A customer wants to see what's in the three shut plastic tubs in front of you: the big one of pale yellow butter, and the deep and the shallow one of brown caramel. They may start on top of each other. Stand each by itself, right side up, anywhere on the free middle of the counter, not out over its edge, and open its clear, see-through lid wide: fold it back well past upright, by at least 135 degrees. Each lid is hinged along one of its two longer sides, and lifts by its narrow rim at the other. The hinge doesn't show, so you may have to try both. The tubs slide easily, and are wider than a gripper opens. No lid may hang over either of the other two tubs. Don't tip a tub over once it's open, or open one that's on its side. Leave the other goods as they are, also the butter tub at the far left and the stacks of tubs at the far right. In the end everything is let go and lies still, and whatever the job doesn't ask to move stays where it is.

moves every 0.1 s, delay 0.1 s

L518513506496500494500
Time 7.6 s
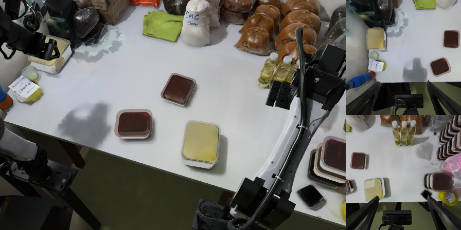C557 R586663364517586548594500467092 L407665411515588545595500468092

L536525513492500488500
R489516514501500508489 L551536518488500482491
R478532529501500516489 L557540517486499479491
R468544539502500523484 L559538514486498477491
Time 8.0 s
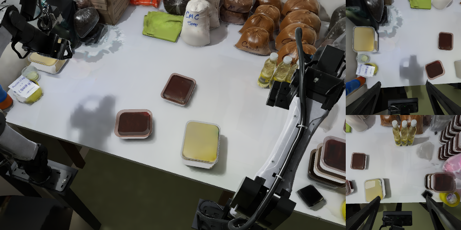C557 R585667367513586549594504467082 L419675418526589538594487468084

R463547542502501526489 L559536512485498477495
R460546541502502528483 L560536512484499477493
R459544541502502529488 L560536512484499477495
R459545540501502529484 L560537510483499476493
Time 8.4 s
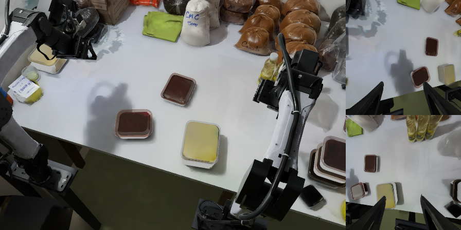C557 R575684382492586551591528468060 L437687425544585529589464471075

R458545540501502530489 L560536509483500476495
R458544539500502530483 L560536508482500477493
R457544538500501530488 L559535507482500477495
R457544537500501530484 L559535506481501477493
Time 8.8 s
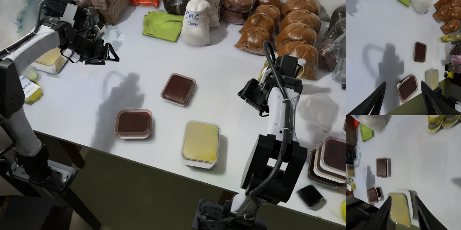C557 R564700397471579554580551468038 L456700433562576520578442477066

R457544536499500531489 L558535506480501477495
R457544535498500531483 L558536506480501478494
R457544535497500531488 L557535505480501478500
R456544533497500531486 L556533505480501478493
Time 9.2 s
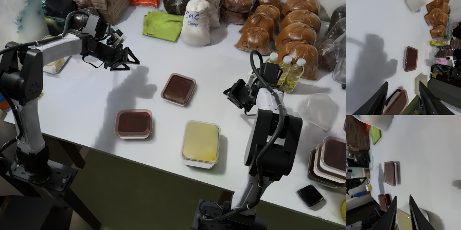C557 R553716412452566557563572470017 L474713439578562512563424486058

R457543532496499531491 L555531505480502479495
R459542525494499527490 L549530503482502482495
R461539520494499523495 L544527502485502485500
R466528514495499515500 L533520498489502490500
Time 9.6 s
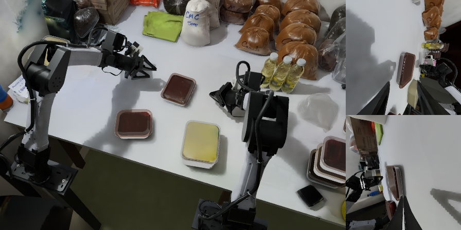C557 R541732423437552558544585471000 L489727443588548504548412497050

R471523509495499510500 L525517496492502494500
R479514507497500506500 L518510497496502496500
R485509507499500504500 L514506499499502496500
R491504506 L511500500500502496500
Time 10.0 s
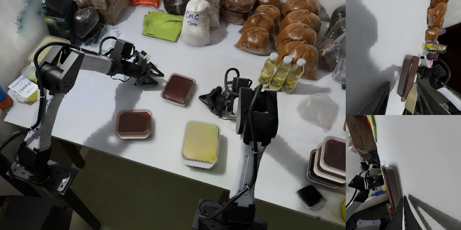C557 R534739424433549556537587468000 L495734441589545502545411503050

R495502504 L508498500500502497500
R497501504 L507498499500502498500
R497501504 L507498499500503498500
R496501503 L507498499500503498500
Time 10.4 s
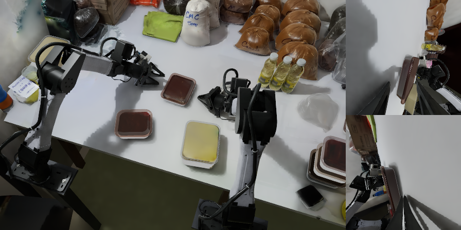C557 R534739425433549556536587467000 L495734442590545502544410503050

R497502503 L507498499500503498500
R497501503 L505498498
R497502503 L503498498
R498502501 L501498499
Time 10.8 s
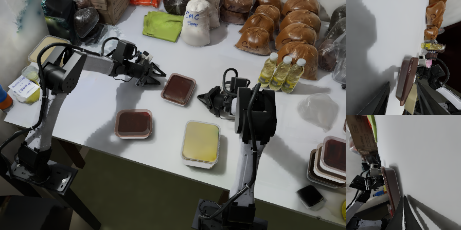C557 R533739425432548556536588468000 L497734442590543500543410502050

R498502501
R499502500
R499502500
R500502499
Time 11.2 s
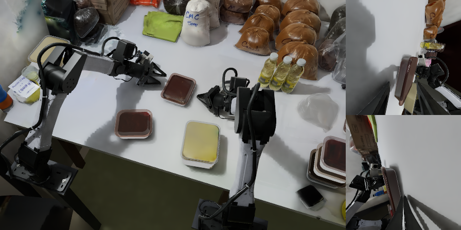C557 R533739426432548556536588468000 L497733441590543499543410502050

R500502499
R498500499 L507499497
R496499498 L514498493
R496497498 L520497490
R495496498 L522497491
R498497498 L517493496501497500500
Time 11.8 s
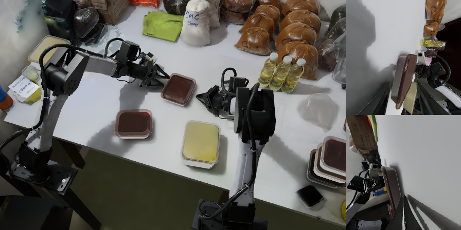C557 R532739426432548555536588468000 L502732437591542496542409501050

R500497498 L512489500501496501500
R501497498 L508483502501496501500
R501497499 L509476502501497500500
R501497498 L509472501502497499500
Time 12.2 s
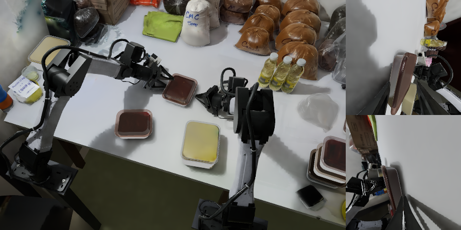C557 R531739426432548555536588468000 L505732436590544497544410503050

R501497499 L509468501503498498500
R501497498 L508465502503498498500
R501497499 L507465503504498498500
R501497499 L507463503505498497500
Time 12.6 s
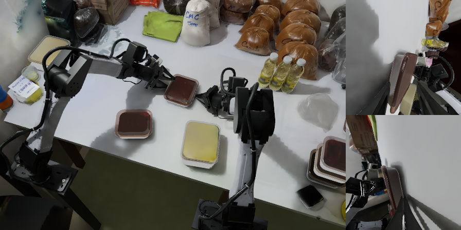C557 R531739426432548555536588468000 L506732435589546496546411506050

R501497498 L507460503505498496500
R501497499 L507458503505498496500
R501497500 L508457503505498496500
R501496501 L508457503506499496500
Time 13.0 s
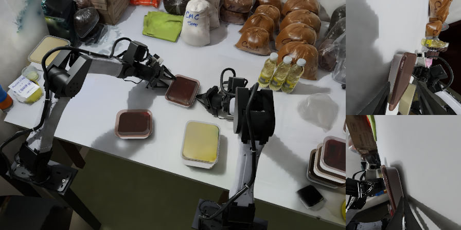C557 R531739425432549555536587467000 L507730435589546497546412506050

R500497501 L507460504506499496500
R500496501 L506462504506499496500
R500497501 L505463503506499496500
R500497501 L505463503506499495500
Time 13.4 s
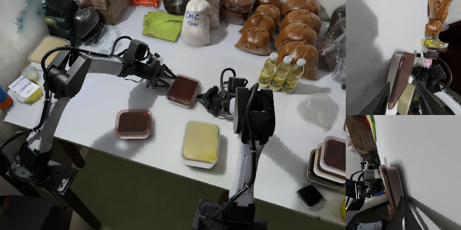C557 R531739425432549555536587467000 L507730435588547497547412507050

R500497501 L505463503506499495500
R500497501 L505463503506499495500
R500497501 L505467502505499496500
R500497501 L504478501503500497500
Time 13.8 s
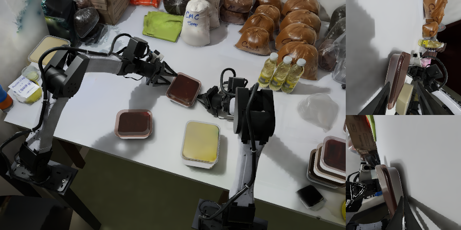C557 R531739425433549555536587467000 L508723436590544499544410503050

R500497501 L502492501
R500497501 L500504500
R500497501 L498507500
R500497501 L498507500
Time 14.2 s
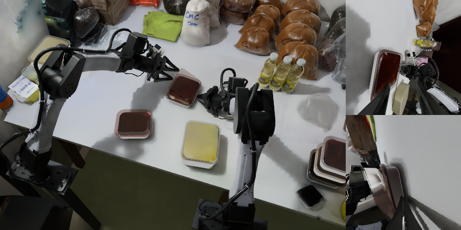C557 R531739425433549555536587467000 L509719436591542500542409501050

R500497501 L498507500
R500497501 L498507500
R500497501 L498507500
R500497501 L498507500
R500497501 L498507500
R499497501 L498507500
R499498500 L498506500
R500498501 L499506500
L499506499
L500506499
L499506499
L499506499
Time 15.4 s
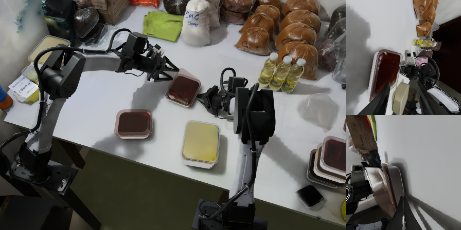C557 R531738425432548555536587467000 L509719436591542500542409502050

L499504500
L500503500
L500502500
hold
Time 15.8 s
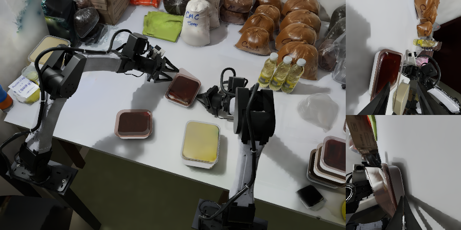C557 R531738425432548555536588467000 L509720436590543499543410502050

hold
hold
L504506500
L509512500
L512510499
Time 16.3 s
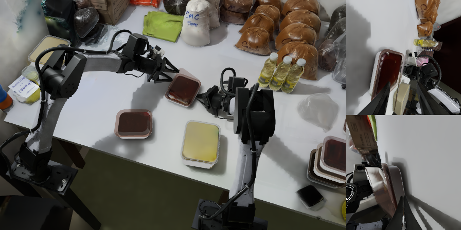C557 R531738425432548555536588467000 L509722436590543499543410502050

L516503496
L520481495
L522464497503499499500
L525455497503498499500
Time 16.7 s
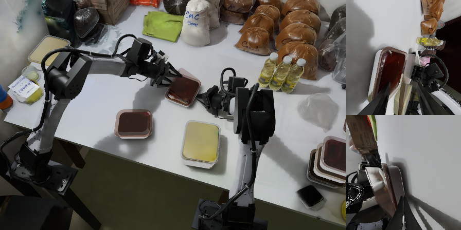C557 R531738425432548555536588467000 L514723432590544496544410504050

L528450495504497498500
L522455498504497497500
L527455494504497497500
L532454490504498497500
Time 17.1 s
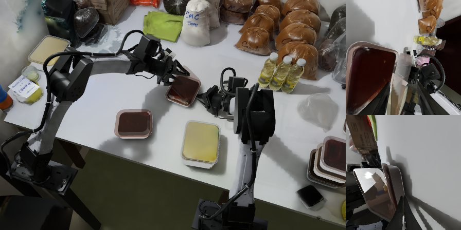C557 R531738425432548555536587468000 L520718431589546497546411505050

L528457491504498496500
L532463487504499496500
L533472486502498497500
L538476486502498497500
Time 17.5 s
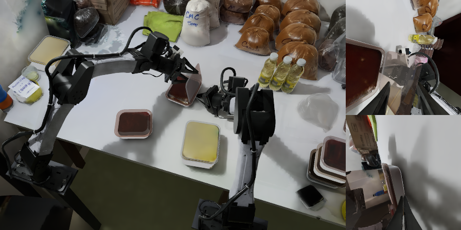C557 R531738425432549555536587468000 L529711427590544498545410502050

L539485484
R513498493498503498500 L530496488
R526495486496507497500 L521501493
R534492482496509496500 L514501497500497501500
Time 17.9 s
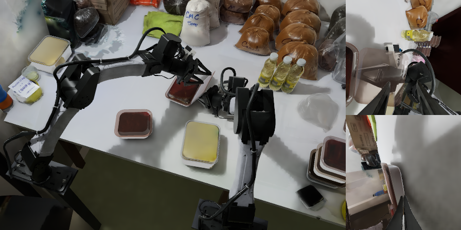C557 R533737425433550555536587466000 L539709422590543497543410501050

R541493478495511495500 L511501500500497501500
R542498475493512494500 L509501500
R539503474492512494500 L508502500
R540501474493512494514 L509504499
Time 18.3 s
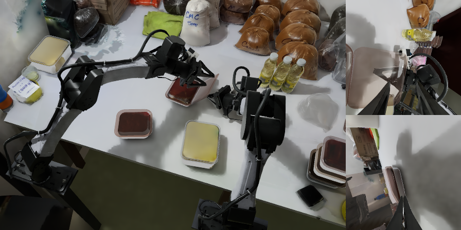C557 R546732420442554561536584460000 L541710421590543498543410501050

R540500473493512494506 L510505498
R537500474493511494500 L510505498
R533494472494510495500 L512506497
R528489470495509496506 L514508497
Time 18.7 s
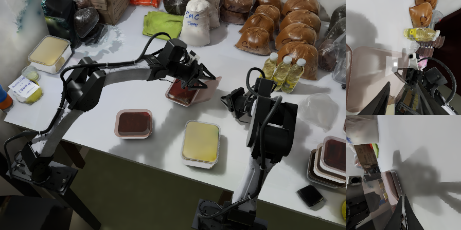C557 R557728414451559564534581452003 L543713420590544497544410502050

R523488472496507497506 L514508497
R519484473497506498515 L514510497
R515483472497505500512 L514510497
R513483472497504500506 L513509498
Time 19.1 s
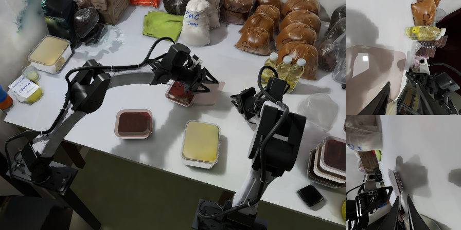C557 R564718408456560567533580450018 L546718419590544497544410502050

R508490478498503500500 L510505499
R505494481498502501512 L508500500
R503497481497502502511 L506496502501497499500
R504497480497502502505 L506495502501498499500
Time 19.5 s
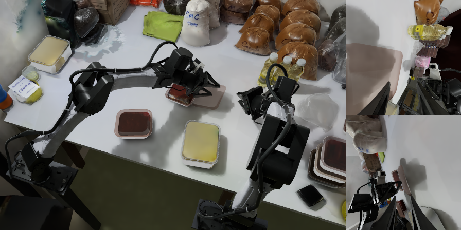C557 R567711404459560569532580450029 L547720418590544497544410502050

R504497482497501502500 L506495502501498499500
R502500484497501502500 L505495502502498499500
R502501487498501502500 L504496502
R502499489 L503496502
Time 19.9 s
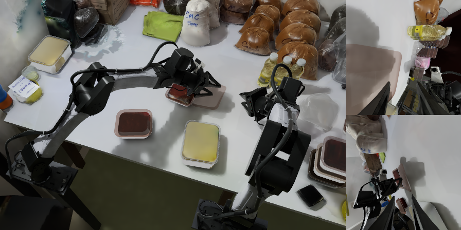C557 R568708402459560569531580449029 L548720418590544498544410502050

R502500488498501502500 L501496502
R502500488498501502500 L500498502
R502500490
R501501491
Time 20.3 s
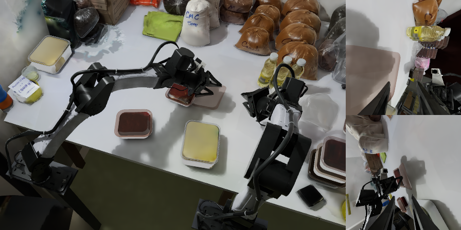C557 R569706400459559569531581449029 L549719418590544499544410502050

R501503493
R501504494
R501504494
R500504494
R500504494
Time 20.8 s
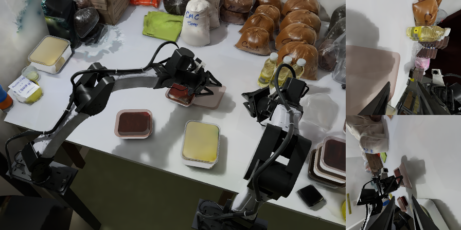C557 R569706399459559569530581449029 L549719418590544499544410502050

R500504495
R500505496
R499506496
R498506497
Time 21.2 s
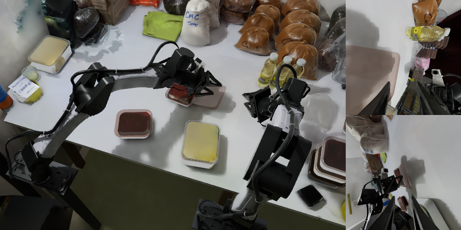C557 R570706399459559569530581449029 L549719418590544499544410502050

R498504497
R499502499
hold
hold
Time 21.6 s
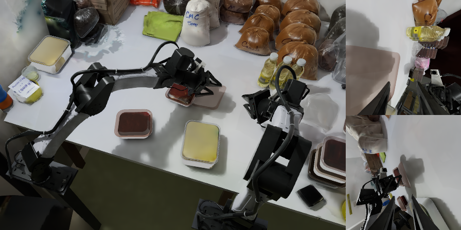C557 R569707398459560569529580448029 L549719418590544499544410502050

hold
R478500494 L490487504
R456498489502500501500 L479475508
R440495486503501502508 L466471508500504500500
R437495486501502504508 L453466509500507499500
R440499486499504505508 L446467506502511498492
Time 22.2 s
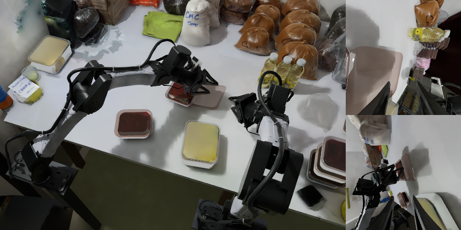C557 R551705393455555571532584455037 L541717421589545498546411503050

R442502487498506505500 L443475499502515498492
R443502487498507504506 L442485492502518498490
R445501488498508504500 L441491489502520498494
R447501489499510503505 L440492488502521497492
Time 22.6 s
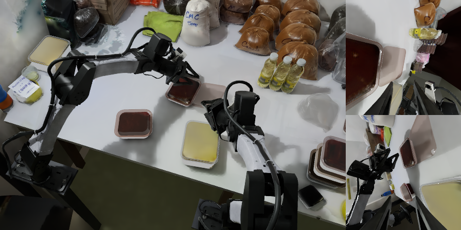C557 R528704386450551570531586459044 L523715424587547487547412499037

R448501490500511503500 L440489488503522495494
R450505490500511503505 L442488488504522494490
R453508490500512503500 L444489487506522492493
R455516489499513502500 L448492489508522490489
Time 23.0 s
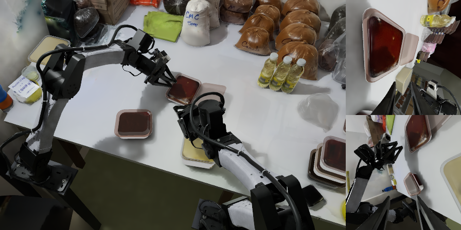C557 R506703379447547571529588463050 L502719422581550469552415498025

R456526488499513501500 L452494492510522488492
R458533486498514500500 L455501496512521487489
R459535485499514499500 L455515496511521488492
R460533486500514500500 L458524494509519489494
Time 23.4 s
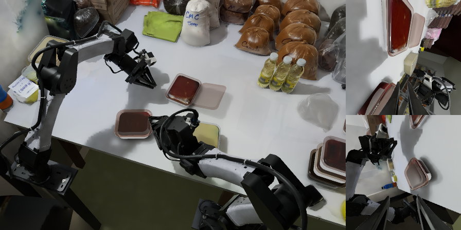C557 R486710372448545572526589463050 L484719419575548454549413489009

R461532487501514500500 L463525494510518489500
R468531495501513500500 L472523490510514490494
R472526505502512501500 L478523487509511492500
R482520514503510503500 L486522481505508495500
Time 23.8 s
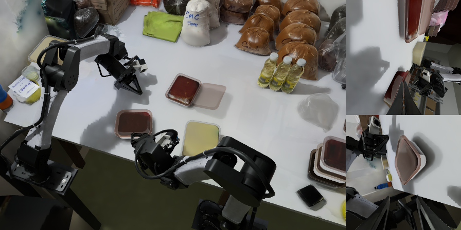C557 R474723366453547574527588461050 L474727417571546447540411476000

R488520516503508502500 L490523478501505497500
R493517514502506501500 L494517481
R494513512501505501500 L495510483
R494505509501504501500 L497503487
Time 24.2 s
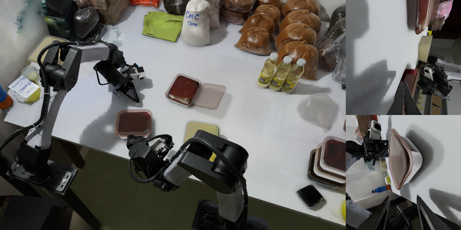C557 R471730368455546576525589461050 L472735413570546445537411473000

R495500509502504502500 L497499490
R496498508502504502500 L498496491
R496499508501504501500 L498495492
R497500507501504501500 L498495492
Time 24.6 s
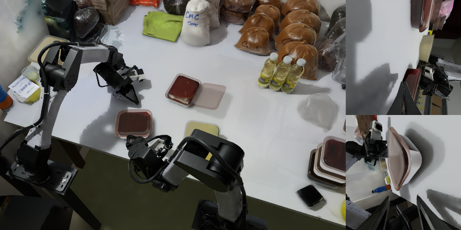C557 R471730368454546576524589461050 L472735412570546445538411473000

R497499507501504501500 L498495492
R499500506501503501500 L499494495
R499499504 L501492498
R500499502 L502492499
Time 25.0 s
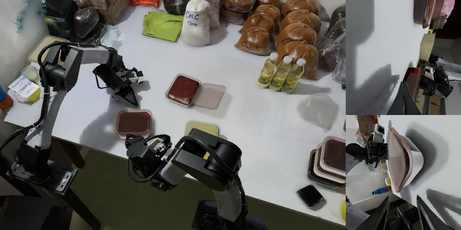C557 R470730370456545578523589461050 L471736411569546444538411475000

R500499501 L502493500
L502496499
hold
hold
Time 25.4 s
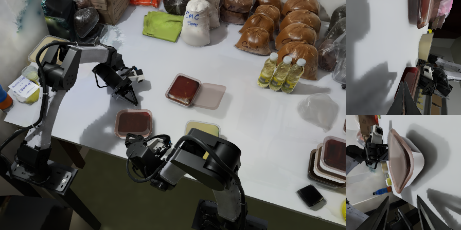C557 R470730370456544578522590462050 L471734411570545445537411474000

hold
hold
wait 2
R499500508
R499500516
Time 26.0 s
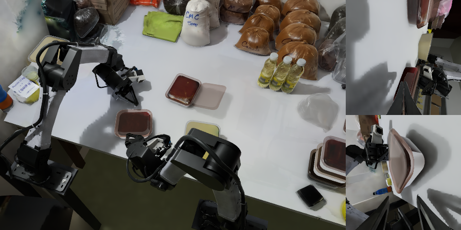C557 R470730371457544579522590462050 L471734411570545445537411474000

R499500521
R498500520
R497495514500497498500
R496490509500497498500
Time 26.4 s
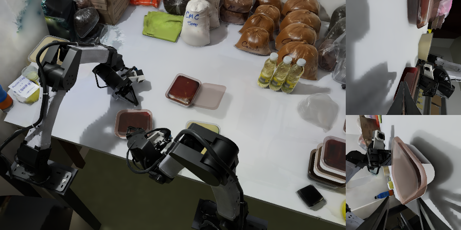C557 R470729378458544579520590461050 L471734410570545445537411474000

R497483508500497498500
R498476508
R498468509503498502500
R498463511504499503500
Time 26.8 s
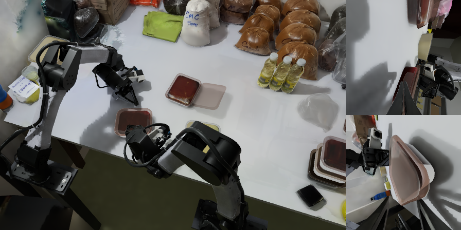C557 R470729379459549577525587457050 L471734410570545445537411474000

R497459512505499504500
R496456513505499504500
R495461510505499504500
R495467508506499504500
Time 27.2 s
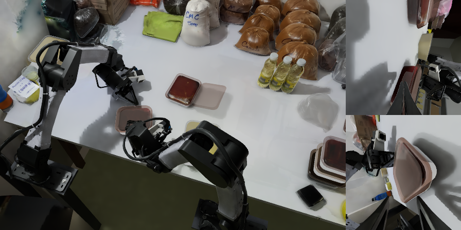C557 R470724382459549577525587457050 L471734410570545445537411474000

R497474505505499504500
R498480503504499503500
R498480503504499502500
R499480503504499502500
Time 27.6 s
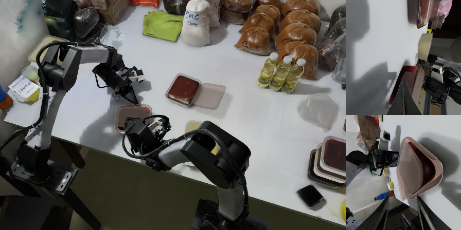C557 R470722382458548577524588458050 L471734410570545445537411474000

R499482503503499502500
R499488502
R499496501
hold
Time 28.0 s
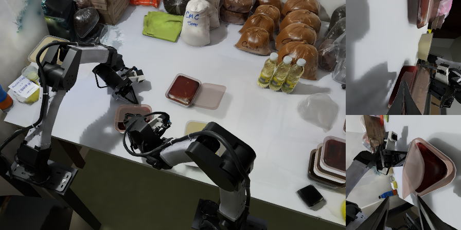C557 R469717383457544579522590461050 L471734410570545445537411474000

R499502499
R499502499
hold
hold
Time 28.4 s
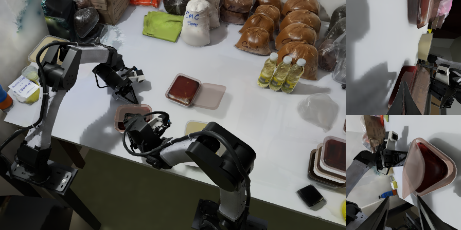C557 R469717383457545578522589461050 L471734410570545445537411474000

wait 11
R500507503
R499513507
R499513516
R501512524
R502495526
R501480524
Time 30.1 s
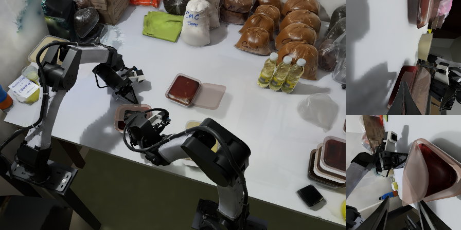C557 R469718389457545578521589460050 L471734411570545445537411474000

R500480517
R500472520503499501500
R501467525503499501500
R501467523504500501500
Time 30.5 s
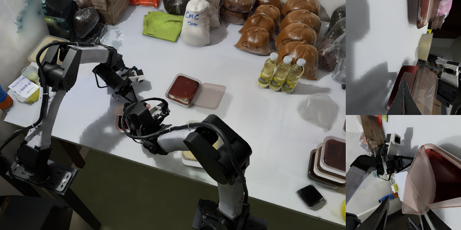C557 R468714395457549576524587457050 L471734411570545445536411474000

R501466529505500501500
R501468533504500501500
R501474528504500501500
R501483530503500500500
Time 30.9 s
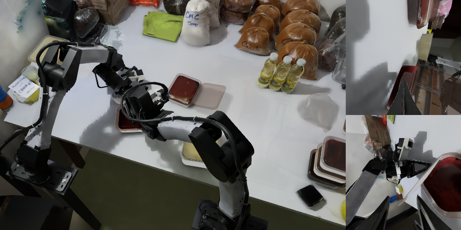C557 R468703404456544578520590461050 L471734411570545445536411474000

R500497530
R500502534
R501506532
R502511524 L487497509501496502500
